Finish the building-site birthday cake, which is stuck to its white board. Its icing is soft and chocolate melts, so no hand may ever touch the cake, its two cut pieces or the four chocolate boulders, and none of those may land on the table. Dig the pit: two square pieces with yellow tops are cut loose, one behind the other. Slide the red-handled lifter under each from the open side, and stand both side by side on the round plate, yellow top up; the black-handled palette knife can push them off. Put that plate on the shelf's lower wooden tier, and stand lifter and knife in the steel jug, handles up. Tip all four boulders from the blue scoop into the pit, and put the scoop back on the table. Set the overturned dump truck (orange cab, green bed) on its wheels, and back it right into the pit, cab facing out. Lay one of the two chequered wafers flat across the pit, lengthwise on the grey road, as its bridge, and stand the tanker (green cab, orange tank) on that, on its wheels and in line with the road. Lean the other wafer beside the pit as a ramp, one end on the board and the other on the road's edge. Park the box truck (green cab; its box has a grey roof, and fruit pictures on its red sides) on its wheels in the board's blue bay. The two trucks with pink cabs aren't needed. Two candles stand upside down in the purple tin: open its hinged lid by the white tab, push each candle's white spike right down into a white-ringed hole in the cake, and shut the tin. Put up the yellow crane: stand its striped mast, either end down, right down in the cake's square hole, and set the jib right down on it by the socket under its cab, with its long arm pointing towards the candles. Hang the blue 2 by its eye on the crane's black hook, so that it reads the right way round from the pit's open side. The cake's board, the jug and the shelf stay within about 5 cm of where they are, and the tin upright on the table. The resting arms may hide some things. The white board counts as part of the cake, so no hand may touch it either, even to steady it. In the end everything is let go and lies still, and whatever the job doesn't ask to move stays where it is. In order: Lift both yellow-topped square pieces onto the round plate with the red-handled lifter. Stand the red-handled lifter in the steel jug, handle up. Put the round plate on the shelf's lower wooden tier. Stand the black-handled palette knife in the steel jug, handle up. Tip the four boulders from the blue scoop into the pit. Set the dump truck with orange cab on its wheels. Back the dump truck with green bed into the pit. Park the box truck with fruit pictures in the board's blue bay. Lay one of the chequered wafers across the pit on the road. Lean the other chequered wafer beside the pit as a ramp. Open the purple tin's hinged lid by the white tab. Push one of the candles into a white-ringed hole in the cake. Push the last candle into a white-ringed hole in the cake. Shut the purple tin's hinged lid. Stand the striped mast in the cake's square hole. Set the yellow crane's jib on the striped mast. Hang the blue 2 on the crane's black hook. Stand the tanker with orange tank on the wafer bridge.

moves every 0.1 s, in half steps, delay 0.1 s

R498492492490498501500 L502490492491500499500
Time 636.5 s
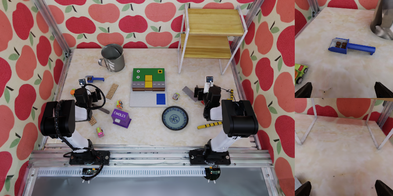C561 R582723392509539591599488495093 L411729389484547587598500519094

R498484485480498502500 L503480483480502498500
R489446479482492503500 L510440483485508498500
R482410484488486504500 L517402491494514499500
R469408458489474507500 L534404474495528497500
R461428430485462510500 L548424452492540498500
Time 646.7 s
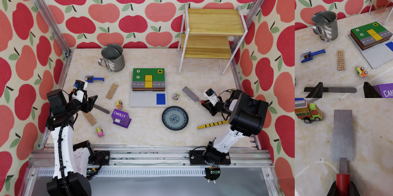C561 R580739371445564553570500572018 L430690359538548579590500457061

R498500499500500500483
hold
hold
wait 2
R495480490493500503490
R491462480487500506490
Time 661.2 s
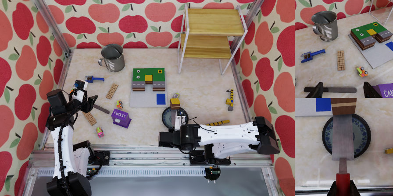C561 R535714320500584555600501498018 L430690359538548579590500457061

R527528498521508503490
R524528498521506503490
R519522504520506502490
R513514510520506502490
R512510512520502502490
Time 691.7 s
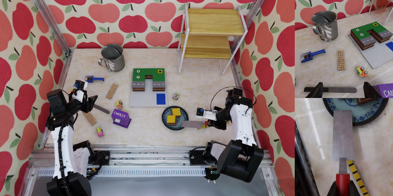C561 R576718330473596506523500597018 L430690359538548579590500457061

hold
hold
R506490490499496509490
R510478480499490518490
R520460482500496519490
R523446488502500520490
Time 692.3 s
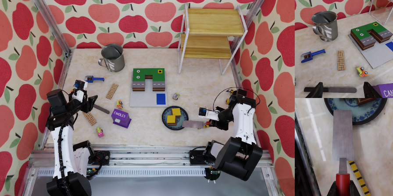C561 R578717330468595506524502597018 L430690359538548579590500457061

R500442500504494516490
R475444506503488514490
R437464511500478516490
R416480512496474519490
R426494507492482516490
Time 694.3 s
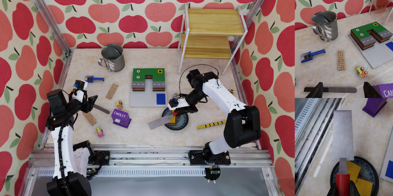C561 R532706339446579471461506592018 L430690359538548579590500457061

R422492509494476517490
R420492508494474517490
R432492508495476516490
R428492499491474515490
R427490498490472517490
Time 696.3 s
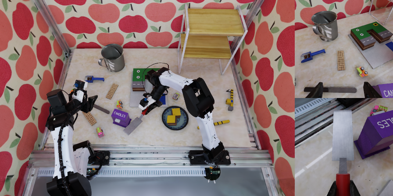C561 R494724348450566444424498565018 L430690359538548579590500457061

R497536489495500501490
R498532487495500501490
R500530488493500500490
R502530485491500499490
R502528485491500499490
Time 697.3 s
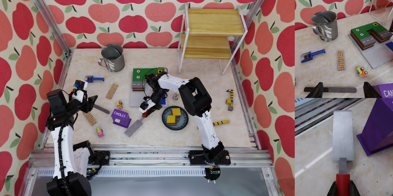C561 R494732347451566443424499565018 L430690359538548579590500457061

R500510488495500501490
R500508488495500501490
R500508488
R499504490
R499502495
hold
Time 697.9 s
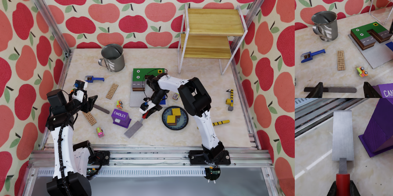C561 R494733346450565442424500565018 L430690359538548579590500457061

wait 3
R501510503
R501518503
R501524505
R501524505
R501520505
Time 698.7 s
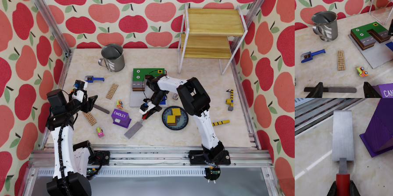C561 R494736346451564441424500565018 L430690359538548579590500457061

R502516504499500502490
R503516502
R503516502
R503510502
R502504504
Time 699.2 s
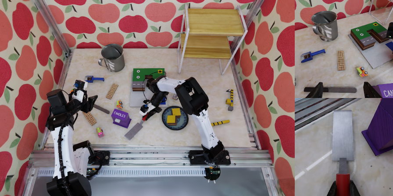C561 R494739345451564441423500564018 L430690359538548579590500457061

R502504504
R501502503
R502504504
R502504501
R502502501
R502504501
R503504502
R502504501
R502504501
R502504501
R502504501
R502504501
R502504501
R502504501
R502504501
hold
hold
R502504501
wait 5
R502498501
R500492500
R500492500
R500494500
R500494500
R500494500
R500494500
R500494500
R500494500
R500494500
R500494500
R500494500
R500494500
R500494500
R500494500
R500494500
R500494500
R502494501
R502494501
R502494501
R500494500
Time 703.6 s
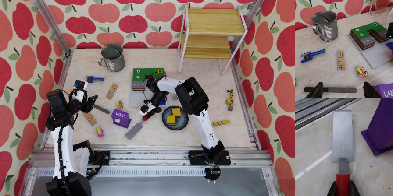C561 R494739345450563441423500564018 L430690359538548579590500457061

R500494500
R500494500
R498494499
R498494499
R497494501
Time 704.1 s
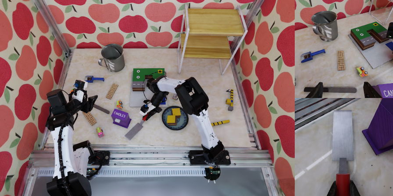C561 R494739345451564441423501564018 L430690359538548579590500457061

R497494501
R498496499499500502516
R500500500500500500516
R500500500500500500514 L506490478486500503500
L512480456471498506500
R508476502498500499500 L517440440467500513500
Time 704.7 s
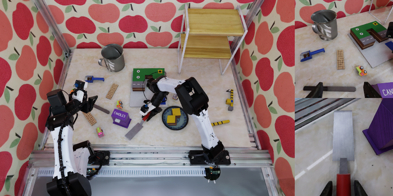C561 R494739345451564440423501564032 L431690358538550578590499457061

R520454502495498497500 L520414432465502519500
R526428511495500497500 L516404428464500520500
R530412520497504498500 L513410428462498521500
R534398518497512501500 L508416437463492522491
R535388512496518502500 L504414447468488523491
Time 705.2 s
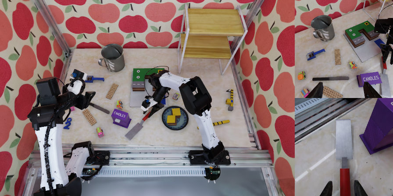C561 R497728348451564441424503565032 L436663349534560572588505453059

R533392504498520503500 L509450461470486519495
R526398499498522503500 L514490473472484516500
R522408499495524504500 L520522479471484513500
R514436497493520503500 L507520488478482513500
R513442498492520505500 L516524493482482510500
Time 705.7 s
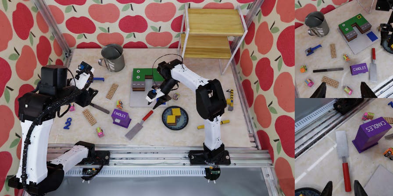C561 R503707350443566450432497574032 L445653343531572562586507449052

R511440502493520508500 L530536493482486510500
R514428504495522509500 L548548489479492511500
R510436503497518510500 L533546496481490512500
R511430509497524512500 L528548500479488511500
R513424517501528514500 L530546497479492511500
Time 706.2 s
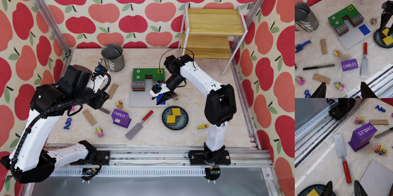C561 R508695350437566458441495581032 L455658341530579553584504446052

R512432519501526514500 L526540492483496509500
R520446521502534515500 L533542487483500509500
R528462524501540517500 L539546486480502509500
R532480524500542516500 L556554485477504512500
R530488528500540516500 L562560486476504513500
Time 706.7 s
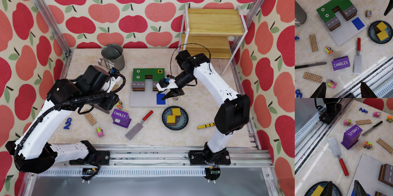C561 R515684352427564474459490591032 L465664339530585543582500442052

R522496530500534516500 L565560485476504513500
R511500528499526513500 L547548488479500511500
R511500528501526514500 L549548492482500510500
R515498525501526514500 L554548493482504510500
R523496523501530514500 L566554491480508509500
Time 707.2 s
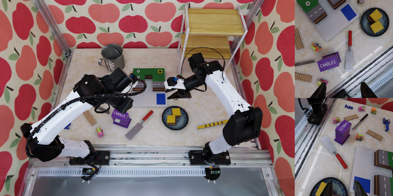C561 R521683353423562488478491597032 L476673337526592530579498439052

R516492524503524514500 L555544494484506507500
R516492524503524514500 L550548502487504506500
R521496524502528515500 L543552510489502507500
R529498525501532514500 L546566516488502509500
R518496525503524514500 L533556511489502510500
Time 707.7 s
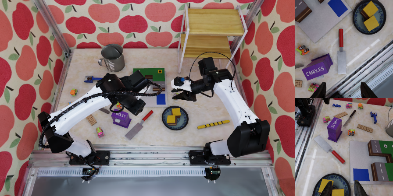C561 R529684353420560504499492600032 L488684338522596518576495435052

R517492526504522512500 L526562516491502511500
R520496529503524514500 L517570522493502512500
R530500528503530514500 L516584531491502515500
R522496525504522512500 L509572524492502514500
R521492527505522510500 L507572527492500514500
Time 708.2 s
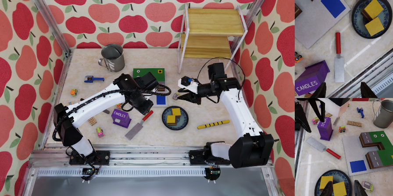C561 R535684353420558518517493598032 L495696342518598513576495435052

R525494529505526510500 L505574526492500514500
R535500528505532510500 L507588530490500517500
R524498526506524509500 L501574522490500517500
R528494531508524507500 L498576520489502519500
R533498534506528506500 L498576522489502519500
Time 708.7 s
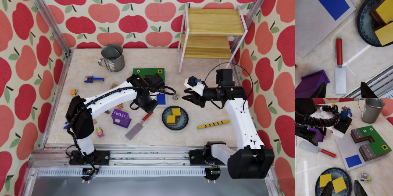C561 R541683353422555531534495594032 L499708348512599509576497435052

R543504533506534506500 L501586529488502521500
R552500534506542506500 L503590530488500521500
R560498536508548507500 L505582531489500519500
R570496540508552507500 L500550519493500512500
R573498542508554507500 L494524510495500509500
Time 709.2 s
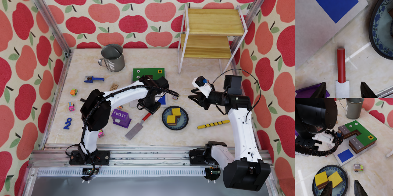C561 R548683354429553546553497585032 L502724352503600502576499435052

R575502543509554505500 L487506502496500507500
R573508542510552506500 L486500501496500507500
R556506539510538503500 L484502500496500507500
R550506537511534502500 L482504499496500507500
R544502536512528500500 L481506496495500509500
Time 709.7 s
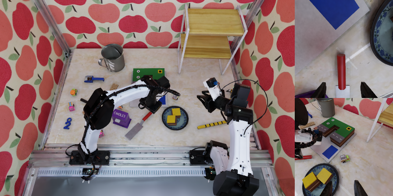C561 R561686356446551567578501562032 L503726354503600502576499435052

R543508533512528500500 L485506493496500507500
R540502531513524498500 L490506494497500505500
R534498532514520499500 L495504497
R532496531513518498500 L497502498
R531496530513516498500
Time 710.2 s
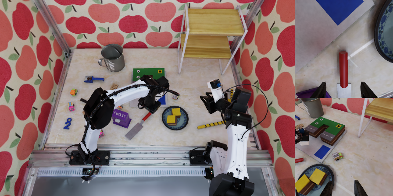C561 R566690356455551573586503551032 L501726354500600500576500435052

R530496528514514497500
R530496528514514497500
R526494527514512497500
R521490527514508497500
R517486526514506497500
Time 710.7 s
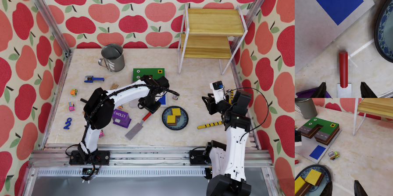C561 R569692356460551577590504544032 L501726354500600500576500435052

R516486528512504496500
R514486527513504494500
R514486527513502494500
R511486525512502496500
R508486521512500496500
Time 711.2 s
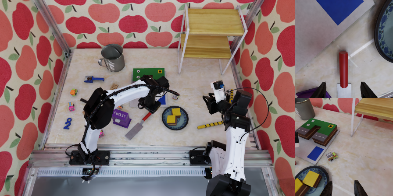C561 R570692357462550578591503542032 L501726354500600500576500435052

R507486516512500496500
R504486509509500496500
R501490505505500499500
R501494503
hold
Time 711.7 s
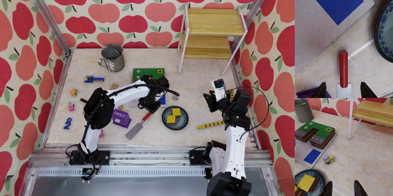C561 R571690360463547580591500542032 L501726354500600500576500435052

hold
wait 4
L504524505501500498500
L509544508504500498500
L512558512505498496500
L517544515506500494500
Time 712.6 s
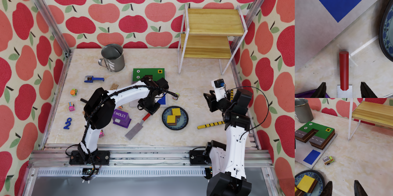C561 R571690360463547580591500542032 L500730353499600499576500435052

L516536512506500494500
L514528511504500493500
L509528508
L508528507501500498500
L508522507
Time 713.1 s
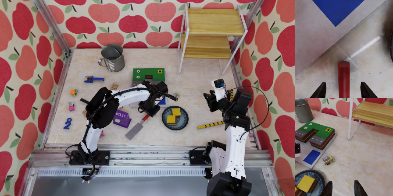C561 R571690360463547580591500542032 L501737353500600500576500435052

L507520504
L505518503
L503520502500500500500
L503520502
L505516503
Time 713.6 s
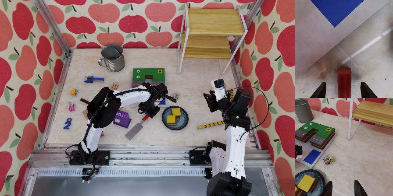C561 R571690360463547580591500542032 L500740353499600499576500435052

L505510503
L505506503
L505506503
L505506503
L505504503
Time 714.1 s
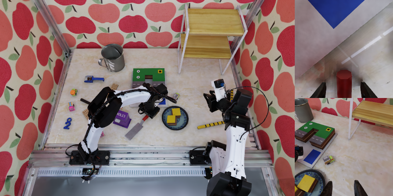C561 R571690360463547580591500542032 L500742353499600499576500435052

L503502502
hold
hold
hold
L502498501500500500460
L502498501500500500460
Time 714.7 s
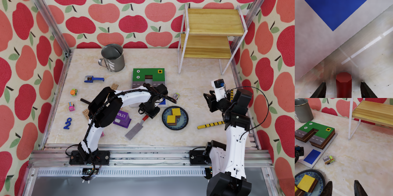C561 R571690360463547580591500542032 L501742354500600500576500435043

L502498501500500500468
L502498501500500500483
L502498501502500501484
L502498501502500501484
hold
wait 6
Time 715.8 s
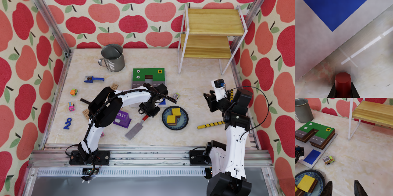C561 R571690360463547580591500542032 L501742354500600499576500435018

hold
hold
hold
L493476496496500502490
L486452489494500506490
L492422493499500502490
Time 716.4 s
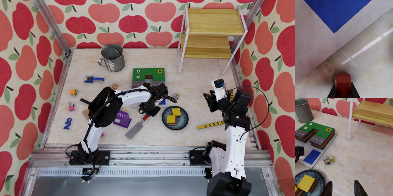C561 R571690360463547580591500542032 L501741354499600500576501435018

L499402495504502498490
L492378493514502488490
L486356489521502480490
L477338479532504470490
L471340471536504468490
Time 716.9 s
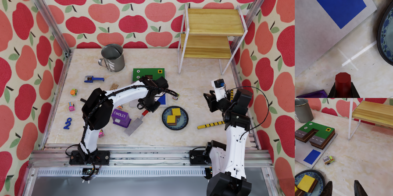C561 R571690360463547580591500542032 L501724355504600507576501436018

L466350463537506466490
L469354467537506466490
L470356472540506465490
L473354475541506464490
L473354475543506463490
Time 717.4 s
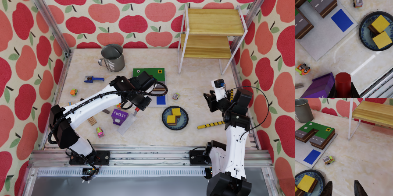C561 R571690360463547580591500542032 L494693349526592529575500434018

L473354475543506463490
L474352473543508463490
L478348475544508461490
L484344481545512460490
L488338488546516458490
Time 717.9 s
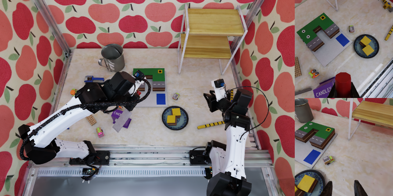C561 R571690360463547580591500542032 L488667343545575548573499432018

L493362524545520464490
L499382556545526469490
L501414580540524477490
L506428583537526485490
L512434580536526487490
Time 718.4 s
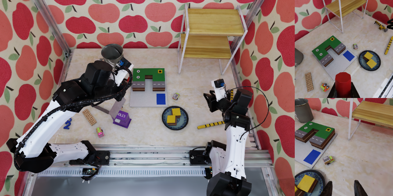C561 R571690360463547580591500542032 L481651351555560558571503430018

L518436560534524486490
L512434558536522487490
L506430564538522488490
L498430581538518488490
L504434568535518488490
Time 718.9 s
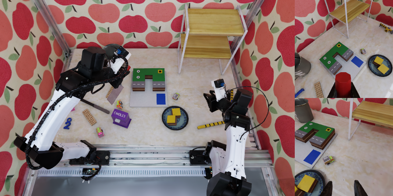C561 R571690360463547580591500542032 L478650366557556560567509427018

L505436566536518491490
L503432569537518492490
L495430581540516492490
L499434567537514492490
L500438566536516494490
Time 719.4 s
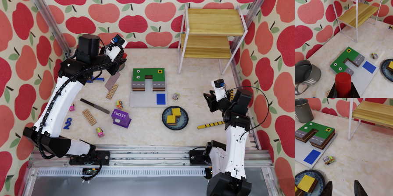C561 R571690360463547580591500542032 L474650381557553562566515427018

L498434569536516494490
L492430584539516493490
L496436565536514494490
L497440563535516496490
L497438566535516496490
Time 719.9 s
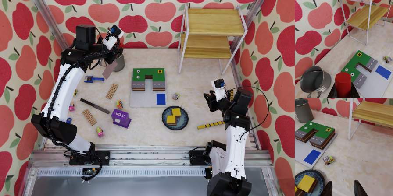C561 R571690360463547580591500542032 L470650396557551564565520427018

L491434581537516497490
L495442562534514497490
L496446561534514497490
L495442562534514497490
L487432579539514498490
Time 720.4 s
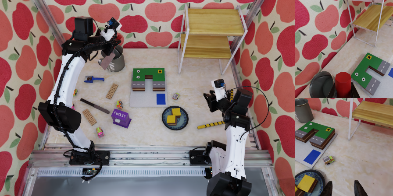C561 R571690360463547580591500542032 L466649409558548566563525426018

L490436567536512498490
L495442567536512498490
L501440568539512498490
L500434582544512496490
L499438563540510496490
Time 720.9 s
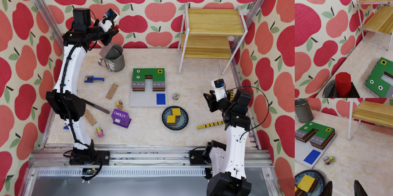C561 R571690360463547580591500542032 L463648425558542570562532429018

L518460551538510495490
L540476543536512494490
L549478539539512493490
L562496537535512493490
L566508533530512493490
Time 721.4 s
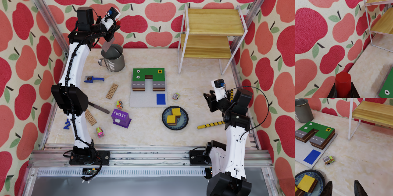C561 R571690360463547580591500542032 L464651435559536572562537431018

L561510530528510492490
L552502527528508492490
L537484520527506493490
L532472517527506493490
L530468511526506492490
